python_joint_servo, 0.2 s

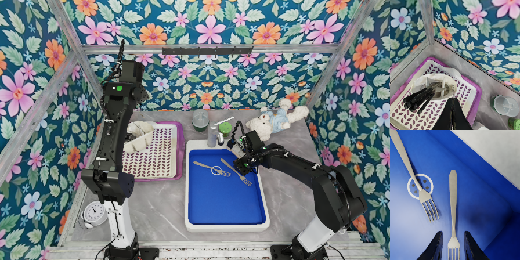R joints 25 96 63 -32 -7 -13, 342 -124 70, 31 27 -91, 64 -77 -1, 27. L joints -6 115 139 -69 -21 -34, 499 310 344, 68 29 -67, 51 -84 16, 2. Camera -109 70 892, 63 0 -78, -1 -100 -1
right.servo_j([0.442, 1.682, 1.094, -0.552, -0.115, -0.220])
right.gripper.move(0.027)
left.servo_j([-0.108, 2.006, 2.418, -1.211, -0.369, -0.585])
left.gripper.move(0.002)

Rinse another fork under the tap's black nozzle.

right.servo_j([0.441, 1.696, 1.071, -0.512, -0.116, -0.224])
right.gripper.move(0.028)
left.servo_j([-0.080, 2.039, 2.394, -1.200, -0.310, -0.578])
left.gripper.move(0.000)
